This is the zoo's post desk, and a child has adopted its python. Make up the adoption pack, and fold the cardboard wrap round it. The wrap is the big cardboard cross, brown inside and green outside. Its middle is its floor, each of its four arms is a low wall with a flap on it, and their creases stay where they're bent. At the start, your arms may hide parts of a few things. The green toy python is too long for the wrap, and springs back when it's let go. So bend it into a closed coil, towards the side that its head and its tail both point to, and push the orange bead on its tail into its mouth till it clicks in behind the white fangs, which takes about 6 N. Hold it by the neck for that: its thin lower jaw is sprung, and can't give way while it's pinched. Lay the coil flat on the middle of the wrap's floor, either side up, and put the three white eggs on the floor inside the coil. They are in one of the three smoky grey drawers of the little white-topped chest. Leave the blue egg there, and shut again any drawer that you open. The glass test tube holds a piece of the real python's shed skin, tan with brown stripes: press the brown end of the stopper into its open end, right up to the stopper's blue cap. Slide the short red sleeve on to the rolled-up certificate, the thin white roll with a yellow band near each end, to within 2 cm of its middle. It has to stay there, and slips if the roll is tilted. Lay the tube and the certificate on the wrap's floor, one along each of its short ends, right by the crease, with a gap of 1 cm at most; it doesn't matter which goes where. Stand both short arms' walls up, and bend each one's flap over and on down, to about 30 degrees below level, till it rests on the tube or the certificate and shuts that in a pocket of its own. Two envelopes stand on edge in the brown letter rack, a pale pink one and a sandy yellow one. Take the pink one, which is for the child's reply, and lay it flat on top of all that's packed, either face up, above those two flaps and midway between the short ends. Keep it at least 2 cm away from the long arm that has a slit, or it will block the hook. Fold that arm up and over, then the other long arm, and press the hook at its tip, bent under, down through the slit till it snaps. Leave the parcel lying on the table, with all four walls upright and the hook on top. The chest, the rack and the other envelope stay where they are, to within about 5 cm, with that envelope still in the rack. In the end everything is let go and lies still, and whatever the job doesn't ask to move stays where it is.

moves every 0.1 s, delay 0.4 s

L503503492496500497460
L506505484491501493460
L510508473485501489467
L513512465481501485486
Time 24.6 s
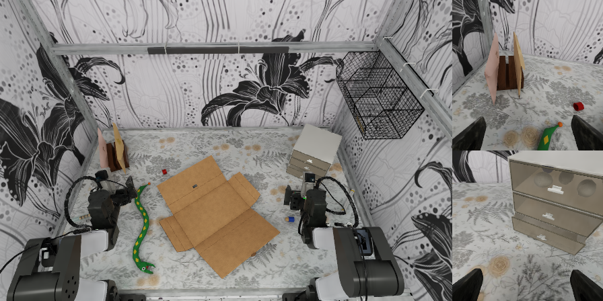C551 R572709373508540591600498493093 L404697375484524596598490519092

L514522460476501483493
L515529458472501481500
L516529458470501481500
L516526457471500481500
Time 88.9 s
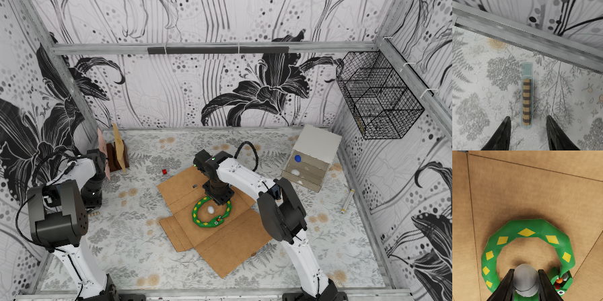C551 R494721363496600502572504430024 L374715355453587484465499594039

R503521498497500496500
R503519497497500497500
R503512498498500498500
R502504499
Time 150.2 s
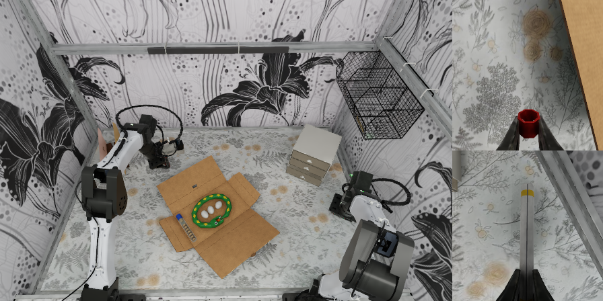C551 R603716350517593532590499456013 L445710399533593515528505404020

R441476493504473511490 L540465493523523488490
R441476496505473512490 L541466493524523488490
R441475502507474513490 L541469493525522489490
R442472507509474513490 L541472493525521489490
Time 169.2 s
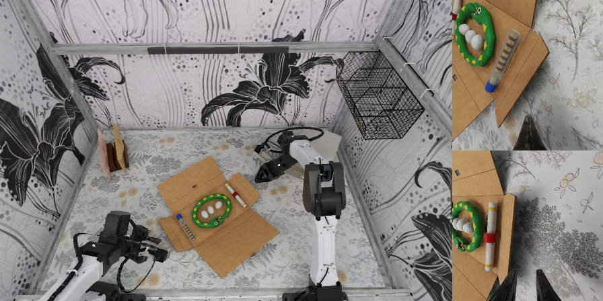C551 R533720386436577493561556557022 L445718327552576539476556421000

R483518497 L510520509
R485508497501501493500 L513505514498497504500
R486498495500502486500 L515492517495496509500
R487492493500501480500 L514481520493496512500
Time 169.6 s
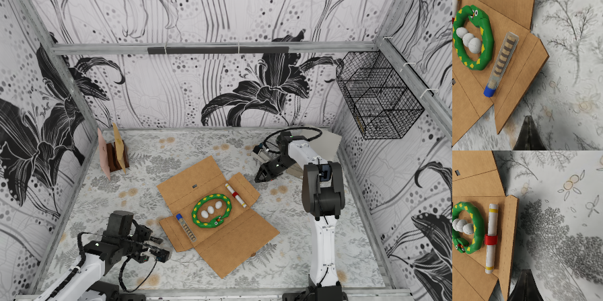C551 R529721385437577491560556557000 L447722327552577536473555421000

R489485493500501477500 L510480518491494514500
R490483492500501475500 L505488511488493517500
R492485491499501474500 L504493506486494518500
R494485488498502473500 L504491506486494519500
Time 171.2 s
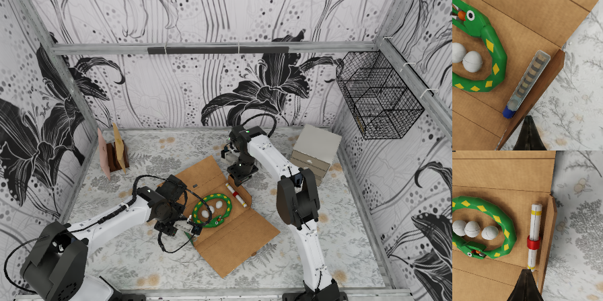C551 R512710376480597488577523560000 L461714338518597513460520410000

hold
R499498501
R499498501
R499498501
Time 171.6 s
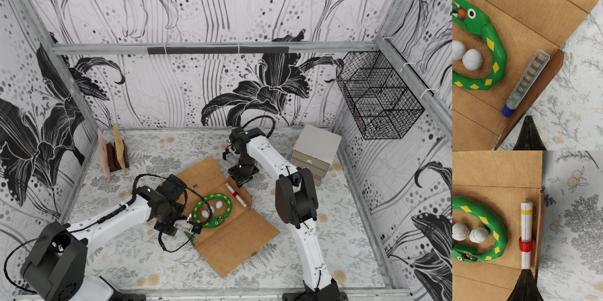C551 R514714376484598487579520558000 L461714338517598512462518409000

R499498501
hold
hold
R499498501
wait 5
R499493499
R498487498
R499483498
R501483496
R509489499
R515495502497500499500
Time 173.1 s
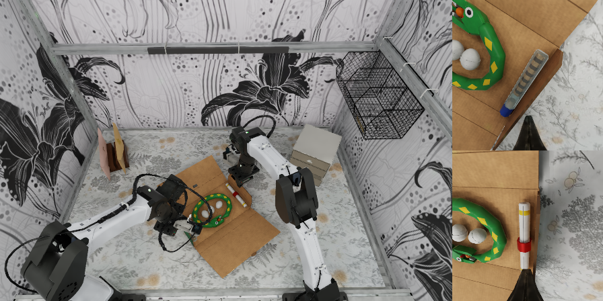C551 R514712377484598489579520558000 L461714338517598512462518409000

R521503505496499498500
R523510507496499498500
R516519502495498498500
R508524498496498498500
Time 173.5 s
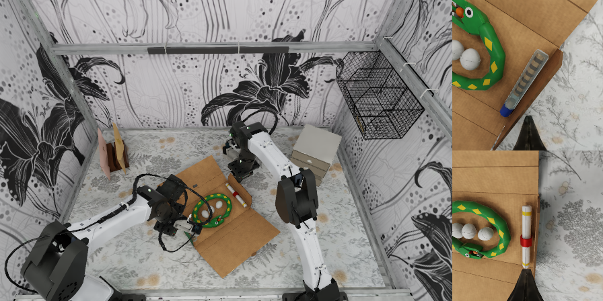C551 R514706379482598491579519558000 L461714338517598512462518409000

R501525494496497498500
R497526492497497499500
R493519492498497499500
R489513491
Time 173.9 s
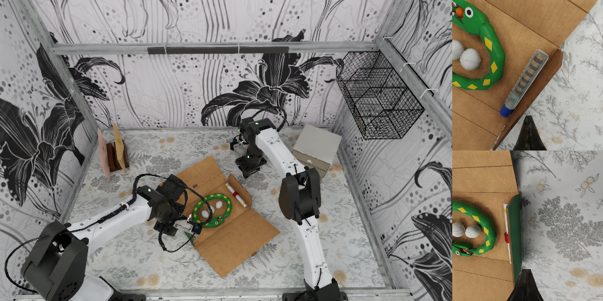C551 R521708383482598491580520556000 L461714338517598512462518409000

R486505491
R486503489
R489502489
R490499490
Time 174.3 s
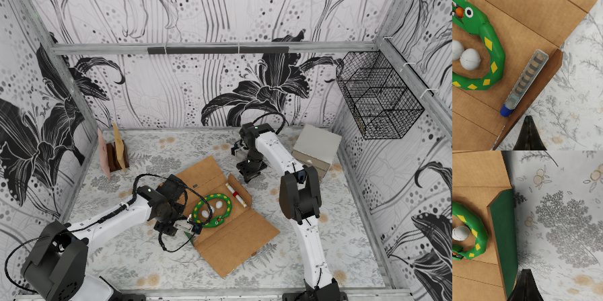C551 R520714381483598488580520557000 L461714338517598512462518409000

R493497492
R496497493
R498496494
R498496494
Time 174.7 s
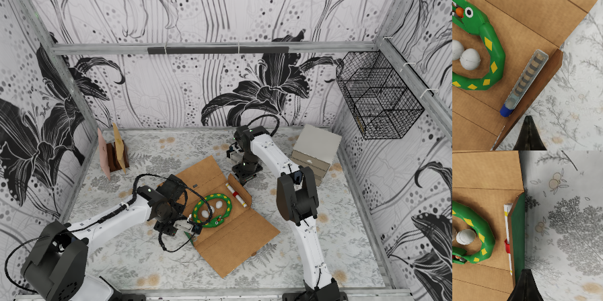C551 R517715379484598487579520558000 L461714338517598512462518409000

R498496494
R498496494
R498495494
R497494496
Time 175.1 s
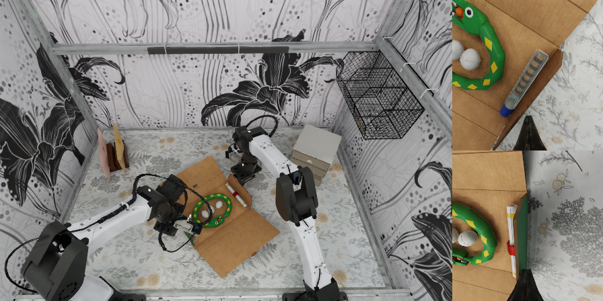C551 R516715379484598487579520558000 L461714338517598512462518409000

R497494497
R498497498
R499499499
hold
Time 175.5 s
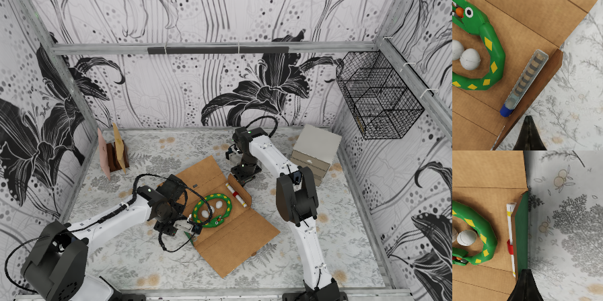C551 R516715378484598487579520558000 L461714338517598512462518409000

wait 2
R496498496 L503499502
R492497494 L506498505
R490498492 L508497507
R490498492 L509496508
R492500493 L510496507
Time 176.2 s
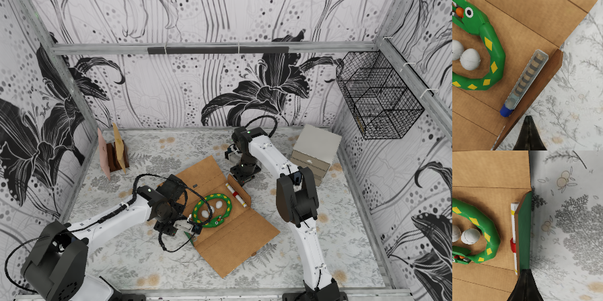C551 R516715378484598488579520558000 L461714338517598512462517409000

R492501494 L511496508
R493502495 L510496508503500498500
R493502495 L510496508503500497500
R494503496 L510496508503500497500
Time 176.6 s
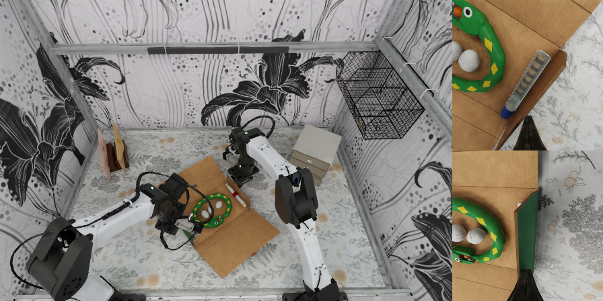C551 R513714376485598488579519558000 L461715339515598510461515409000

R494503496 L510496508503500497500
R494503496 L510497508503500497500
R495504497 L509497507503500497500
R496504497 L508497507503499497500
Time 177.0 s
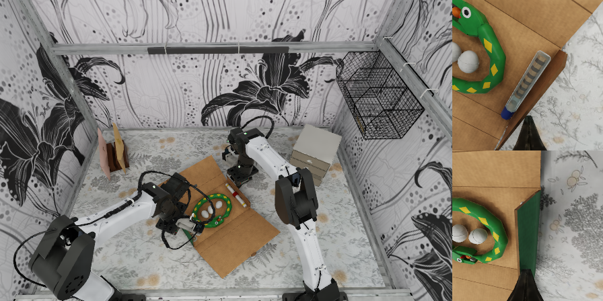C551 R513713376485598488579519558000 L461715339514599509461514409000

R497504498 L507498506503499497500
R498504499 L507498506503499496500
R498505499 L507499506503500496500
R497505498 L508499506503500496500
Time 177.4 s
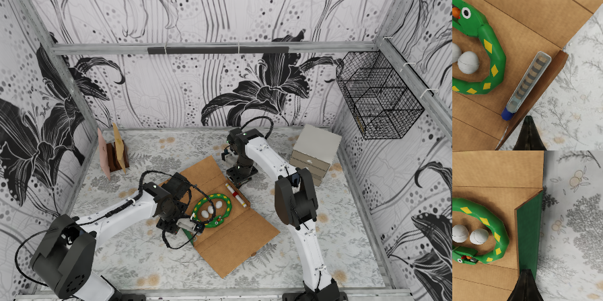C551 R512714375485598488579519558000 L462715339514599509461514409000

R497506498 L508500506503500497500
R497506498 L508500507503500497500
R496506498 L509501507503500497500
R497506498 L508501506503500497500
R497506498 L507500506502499497500
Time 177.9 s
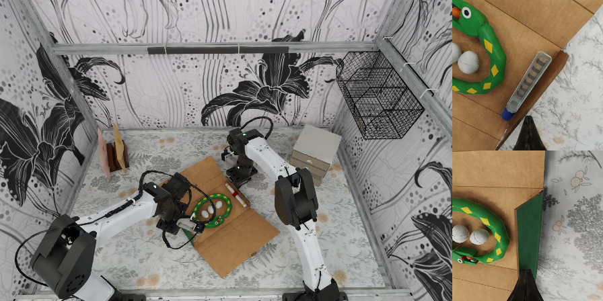C551 R512714375485598489579519558000 L462715339514599509461514409000

R497506498 L506500505502499497500
R497506499 L506500505502499497500
R498505499 L506500505502499497500
R499505499 L505500505502499497500
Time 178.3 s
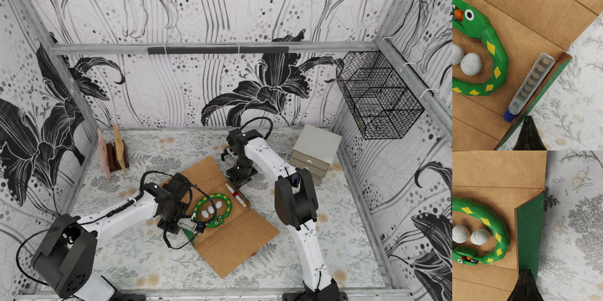C551 R512714375485598489579519558000 L463715339514599510460515409000

R499505499 L505499504502500497500
R499504500 L504499503
R500503500 L502500501
R500503501 L499501498
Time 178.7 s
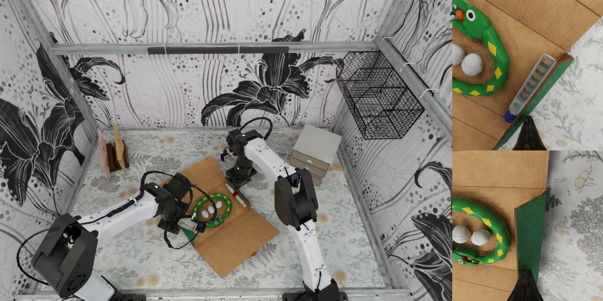C551 R512714375484598488579519558000 L463716340515598510461515409000

R500503501 L496502495
R500503501 L494502493497500503500
R500503501 L492503491496500503500
R500502501 L492503491496500504500
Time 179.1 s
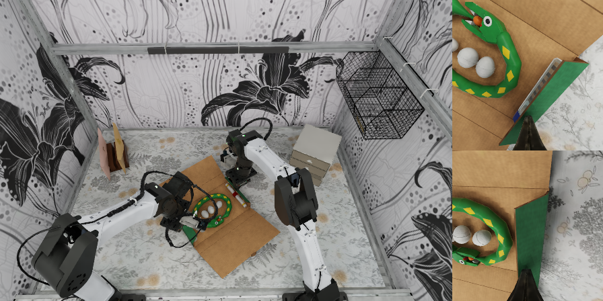C551 R511715374484598488579520558000 L466715342519597514462521410000

R500502501 L493503492497500503500
R500502501 L493502493497500503500
R500502501 L495502495498500502500
R500502501 L497500498
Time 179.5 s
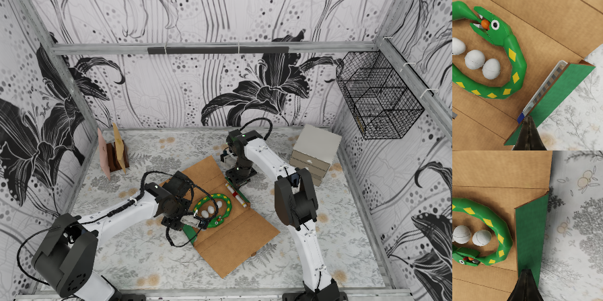C551 R511715374484598488579520558000 L466715343520597515462521410000

hold
hold
hold
hold
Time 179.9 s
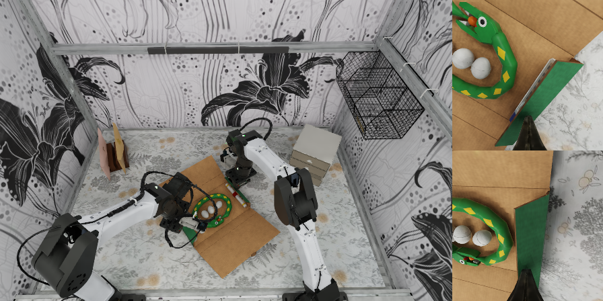C551 R511715374484598487579521558000 L465716341517598512461518409000

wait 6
R498500499 L503499503
R495498497 L506498504
R496502497 L505498505
R497506498 L505498505
R499508498 L505498505
R500509498 L505498505
R501510498 L504500505
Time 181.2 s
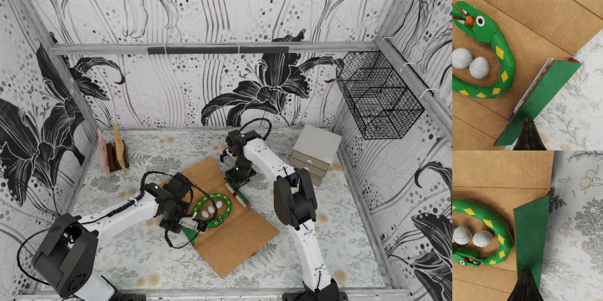C551 R510715374484598488579520558000 L464716340517598512461517409000

R502511499 L502503503
R502512499 L501508501
R503513499 L501510501
R503514499 L501513500
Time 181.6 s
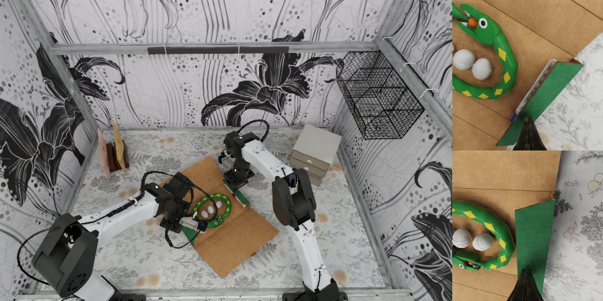C551 R509717374484598488578520559000 L465715341518598512461518410000

R502514499 L500515500
R503511499 L500518500
R503509499 L500520500
R505506499 L499521499
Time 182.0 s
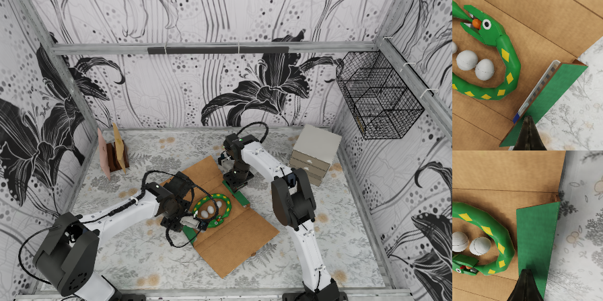C551 R509720374483598488578521559000 L465715342518598512461518410000

R507505500 L498522498
R508504500 L497519498
R508504500 L497517497
R508504500 L497515497498499502500
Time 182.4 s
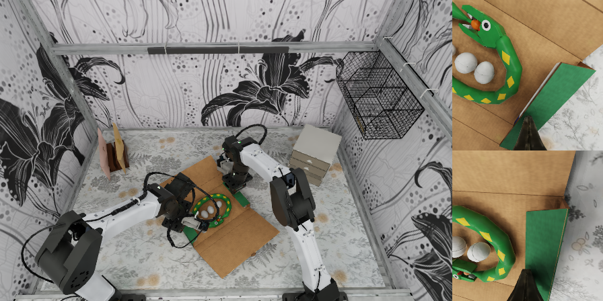C551 R508721373482598488578521559000 L466718342518597513461519410000

R507503500 L496514497498499502500
R506501499 L496514496497499502500
R505500499 L495513495497499502500
R504500499 L495512495497499502500
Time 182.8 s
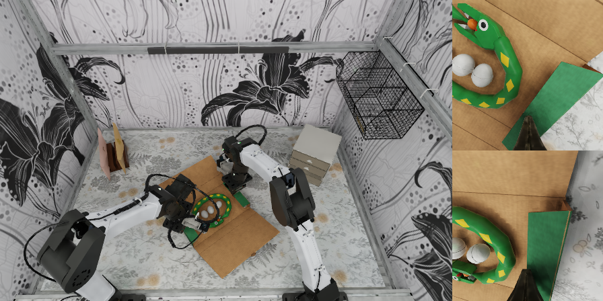C551 R507722373482598488578521559000 L467719343519597514461520410000

R504500499 L496508495497499502500
R504500499 L496505495498499502500
R504500499 L496503495498499502500
R504500499 L496502495498499502500
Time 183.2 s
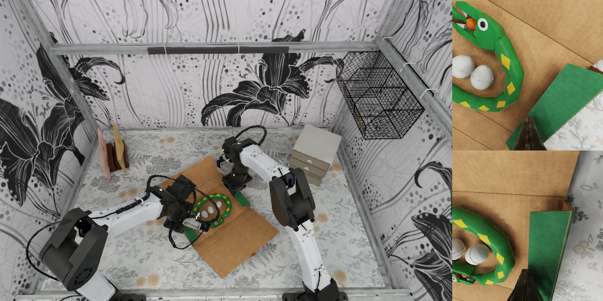C551 R507722373482598488578522559000 L467721343519597514461521410000

R504500499 L496502495498499502500
R503500499 L496502495498499502500
R503500499 L496502495
R503500499 L496502495
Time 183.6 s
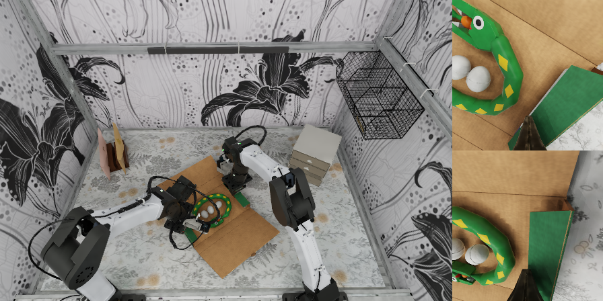C551 R508722373482598488578522559000 L467722343519597514461521410000

R503500499 L496502495
R503500499 L496502495
R503500499 L496501495
R503500499 L497501496
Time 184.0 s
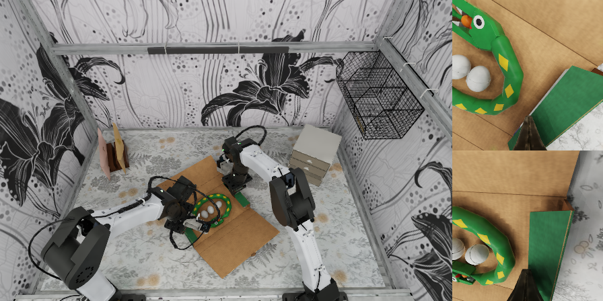C551 R508722373482598488578522559000 L467722343518597515462521410000

R503500500 L497501496
R502500500 L497501496
R502500500 L497501496
L497501496
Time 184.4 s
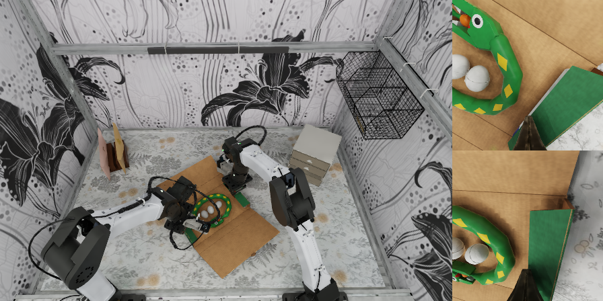C551 R508722373483598487578522559000 L467722343518597515462521410000

L497501496
L497501496
L497501496
L497501496
L497501496
L497501496
R497497498 L501498499
R494494495 L505496501
R492487493 L509491504
R489480492 L515487508
R490461493 L514470508501501497500
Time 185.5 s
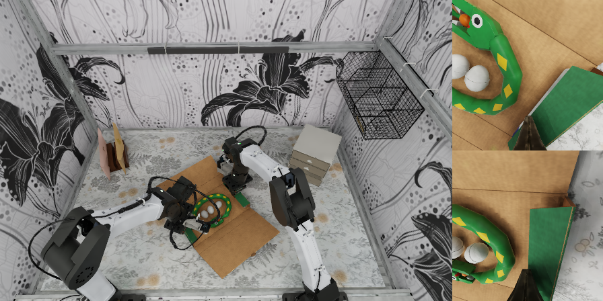C551 R508722373483598487578522559000 L467722343518597514462520410000

R489442497503500503500 L513453510503501495500
R488429486507503508500 L507443519506495493500
R489426471509506510500 L504436531511489491500
R494428453510509512500 L497443541514482489500
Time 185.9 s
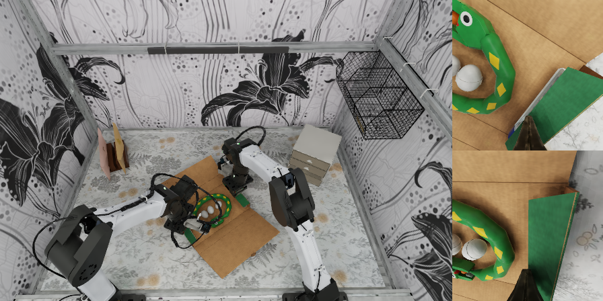C551 R511722370490598484580518557000 L465721340511599507461511408000

R492428450514511514500 L491452547515477490500
R488434449516512515500 L487461550516475490500
R485439452516512516500 L487463553517474491500
R486443454516513517500 L488462556519474490500
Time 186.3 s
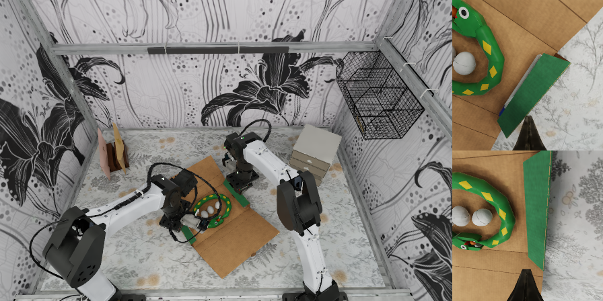C551 R516706363493599488584513552000 L461710339506600502469503405000

R488445453515514517500 L488461558521474490500
R491449448515514517500 L487462558521474491500
R493453444514514518500 L485462559521473491500
R497470440511515516500 L484462560522473492500
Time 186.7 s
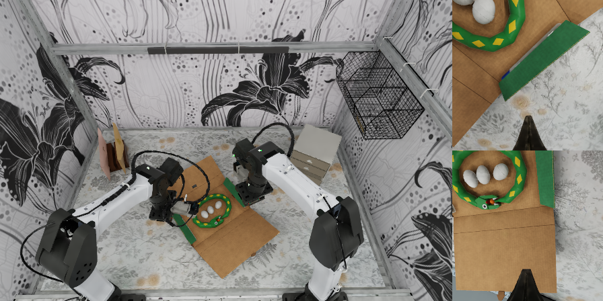C551 R521690343489599500590510542000 L450706344503600502496502400000

R499484438509516515500 L482464561522473492500
R497511448506515512500 L481467560522473493500
R495530459504514511500 L479469561522473493500
R491545473502513510500 L478469561522473493500
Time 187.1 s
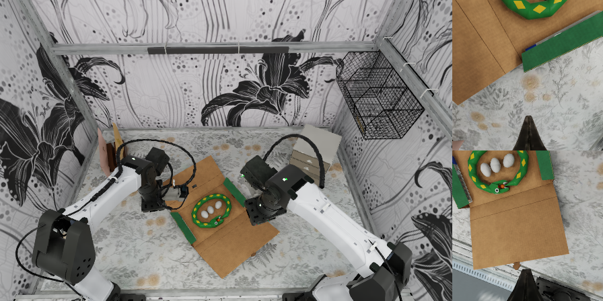C551 R525679324484597517594511532000 L442701351502600507524506403000

R484548480502511511500 L477468563523473493500
R477536487503509514500 L476469563524473494500
R472525490503506516500 L475469563524473494500
R469506496503504518500 L474470563525473494500
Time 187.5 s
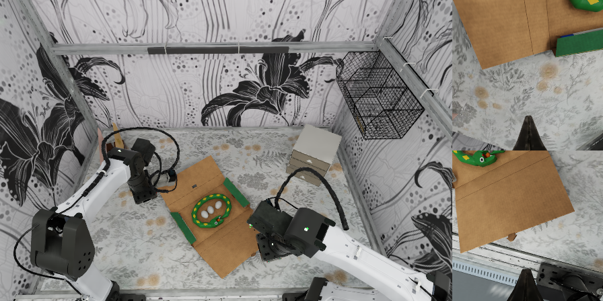C551 R533692306491598520598504521000 L432697358499599511550510414000

R468494498502502518500 L472469565526473494500
R469487500501500517500 L471470566527473495500
R471487498501498515500 L470469568527474495500
R473487497500497514500 L469469568528474495500
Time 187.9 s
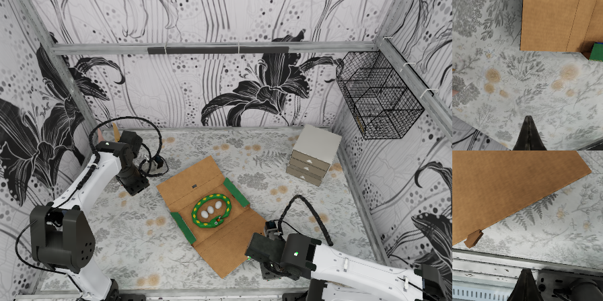C551 R535707302496597523599501513000 L423695364497599514572511432000

R474488497500497514500 L467469569529473496500
R477488497499497512500 L466469568529473496500
R481490497499498510500 L465468569530473496500
R486493497499498507500 L464468569530473496500
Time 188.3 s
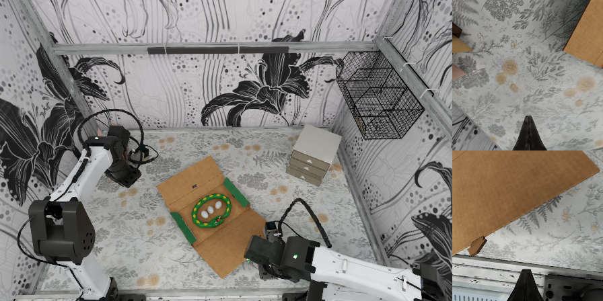C551 R534706303493597525599504511000 L414695371495599516588512455000

R493496498499499504500 L463467569531473497500
R498498499 L462466569531474497500
L460465569531474497500
L458464569531474497500
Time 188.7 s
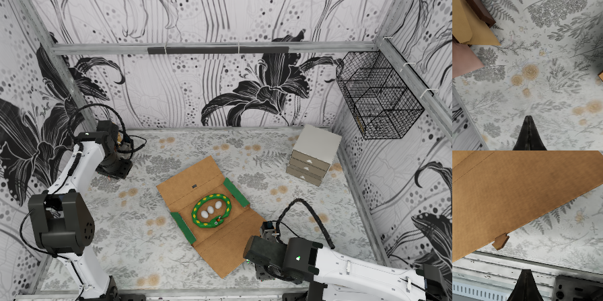C551 R529704302484596525598514513000 L405695378493598520598511482000

L458464568532473498500
L463464563530477499500
L468464559529481500500
L475463553527488502500
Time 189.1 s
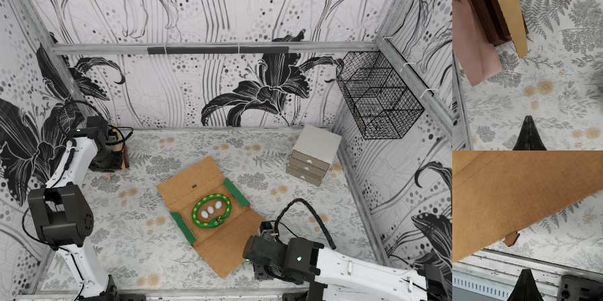C551 R528704302482595524598516513000 L396695386490596525599507510000

L480463548526493503500
L483463544524497505500
L485463544524498505500
L485464544524499505500
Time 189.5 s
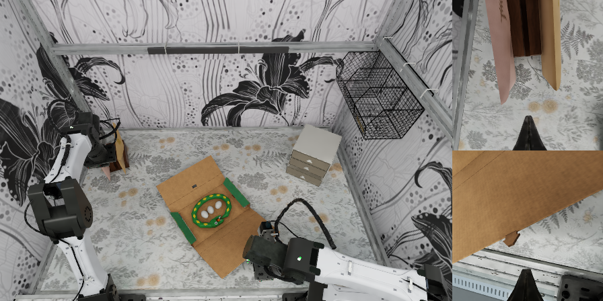C551 R528704302481595524598516513000 L389695391488595529595503530000

L485464544524499506500
L486466541522500505500
L489473535519500505500
L492479528515500504500
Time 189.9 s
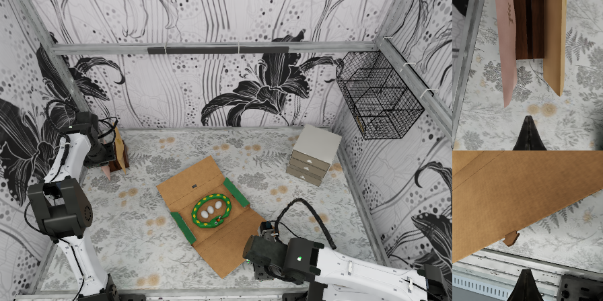C551 R528704302482595523598516513000 L389695392488595530594502533000

L495486522511501503500
L496488517509501503500
L497490514507501502500
L498493510505500502500
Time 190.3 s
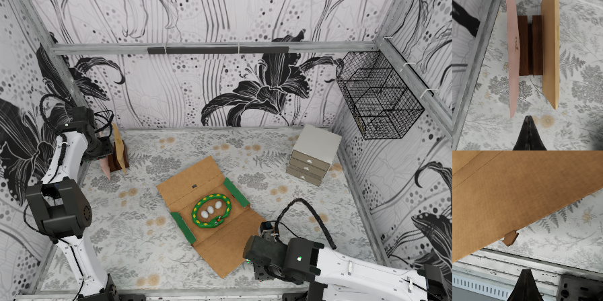C551 R528704302482596523598515513000 L386690398485590540594500534000

L499495506503500501500
L499498503
hold
hold
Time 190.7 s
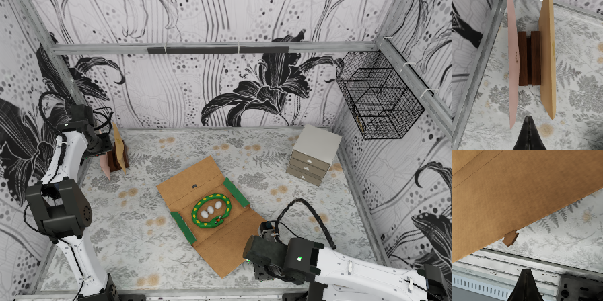C551 R528704302482596523598515513000 L385687402484587546594500534000

hold
L501502499
hold
hold
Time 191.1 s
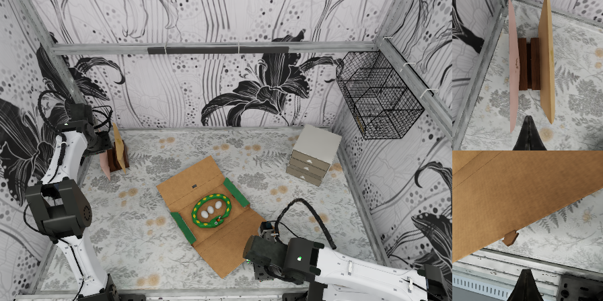C551 R528704302482595524598515513000 L385686403483586547594500534000

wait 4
L492509498500500499536
L483516497500500499536
L478524498500500498522
L478527500
L487521503
L495522507501503498500
L500522507501503498500
L500522507
